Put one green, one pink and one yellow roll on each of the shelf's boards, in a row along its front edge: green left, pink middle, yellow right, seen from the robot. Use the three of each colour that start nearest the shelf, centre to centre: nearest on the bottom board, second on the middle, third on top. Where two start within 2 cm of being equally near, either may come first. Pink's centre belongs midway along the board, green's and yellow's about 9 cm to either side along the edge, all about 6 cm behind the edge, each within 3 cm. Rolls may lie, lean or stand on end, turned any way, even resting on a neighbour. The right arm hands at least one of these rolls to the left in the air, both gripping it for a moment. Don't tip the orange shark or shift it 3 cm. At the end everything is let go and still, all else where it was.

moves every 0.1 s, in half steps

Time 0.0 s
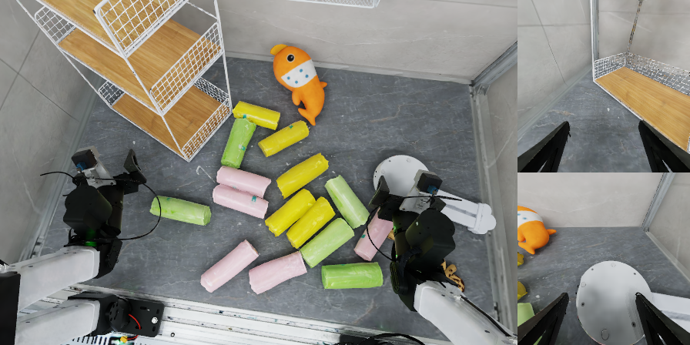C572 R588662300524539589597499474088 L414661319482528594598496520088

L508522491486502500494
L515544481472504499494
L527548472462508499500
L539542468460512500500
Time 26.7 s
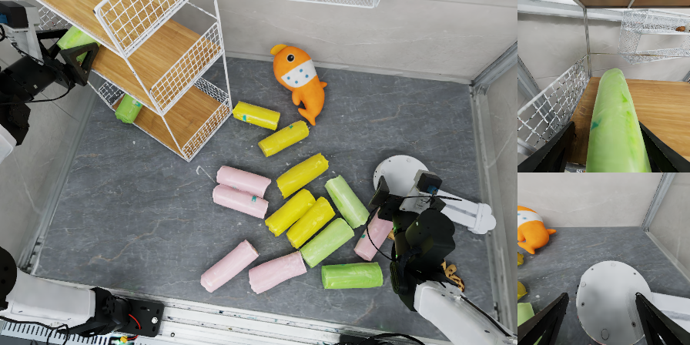C572 R588662300524539589597499474088 L414616365550519585586499449074

L499490502
L500494500
L500494500
L500494500
L500494500
L500494500
L500494500
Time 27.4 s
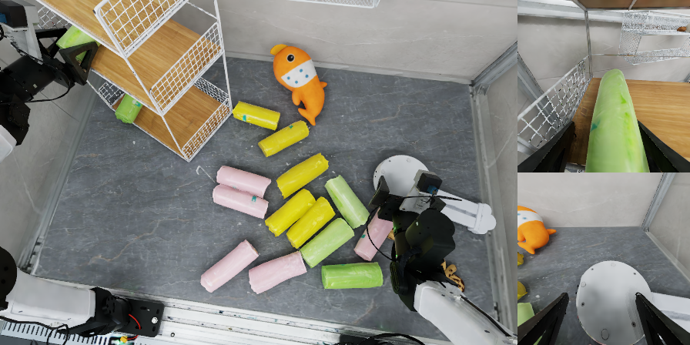C572 R588662300524539589597499474088 L414615365549518585587500450074

L500494500
hold
hold
L501504498
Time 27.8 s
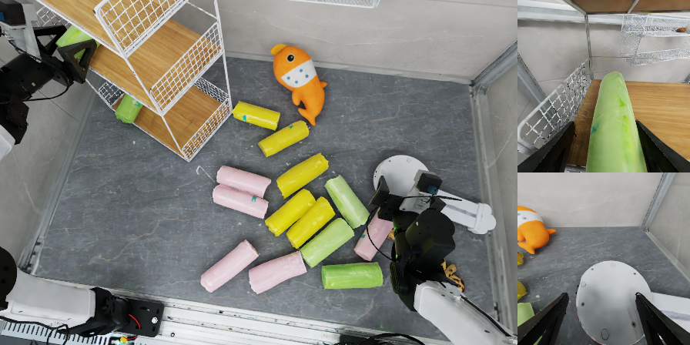C572 R588662300524539589597499474088 L414614365549518585587500450074

L501504498
hold
hold
hold
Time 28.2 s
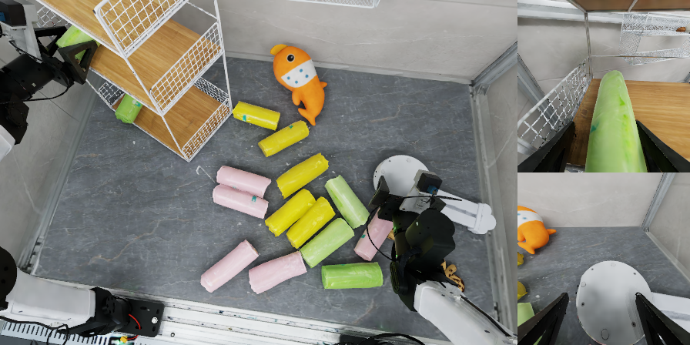C572 R588662300524539589597499474088 L414614365549519585586500450074

hold
L498498482500504500500
L493496462498506499500
L482492439498506499500
L468484417
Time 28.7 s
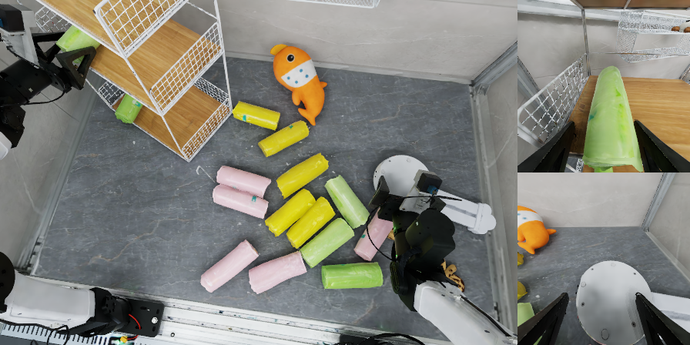C572 R588662300524539589597499474088 L413616362552519583585498447074

L464476408500504500500
L469476408501506503500
L502496408497512505500
L531520408492518509500
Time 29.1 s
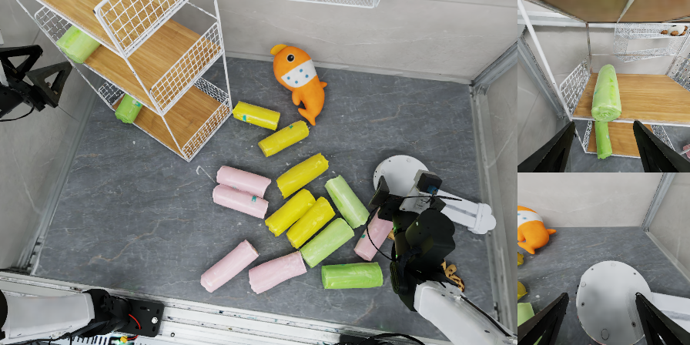C572 R588662300524539589597499474088 L407612348552520583584500446074

L570536400488526511480
L588540393487530516480
L608542384488534518489
L623540380489538521500
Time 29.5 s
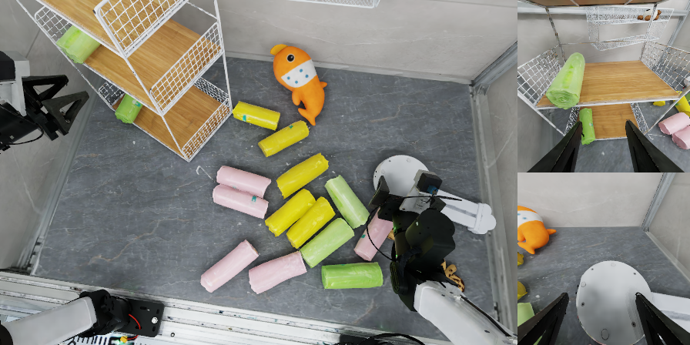C572 R588662300524539589597499474088 L420616334561528574576504435054

L628544380491540525500
L625550381490540527500
L620558385492542531500
L613566387494542534500
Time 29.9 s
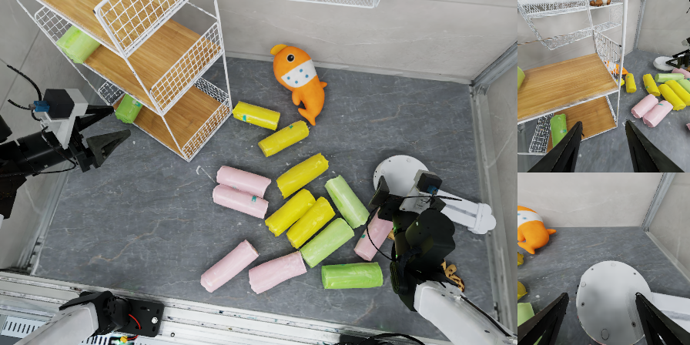C572 R588662300524539589597499474088 L441619317573538557557513419054

L607574390501546539500
L603580393505550544500
L589586407513554546500
L579590422519556548500
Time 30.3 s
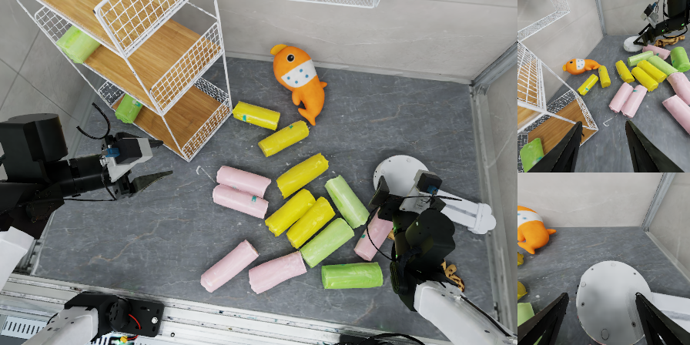C572 R588662300524539589597499474088 L460628302579550536526526407054

L565602444526554545500
L560610458528554545500
L552620474529550540500
L551618488532546535500
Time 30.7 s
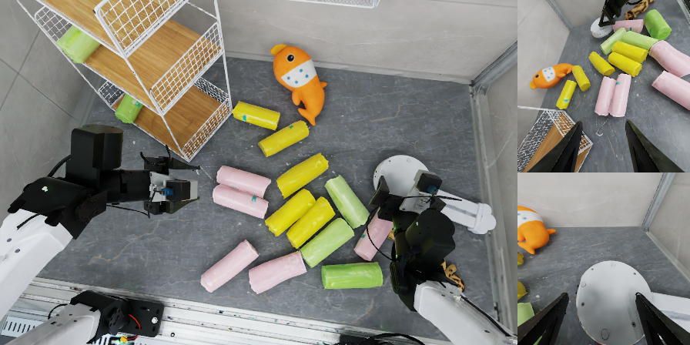C572 R588662300524539589597499474088 L472644294576562518490539408054

L544610495529538526500
L538600496521530519500
L525584490509518513500
L516570482498510511500
